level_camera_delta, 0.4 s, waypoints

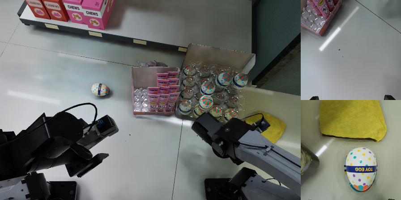R 317 700 153, 58 77 26, 48 -8 -87, 74. L -111 541 107, 49 83 28, 49 1 -87, 66. Camera 785, 3 92 39, 100 -3 0

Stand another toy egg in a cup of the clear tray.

R505498503502502497501 L500506497499502501499
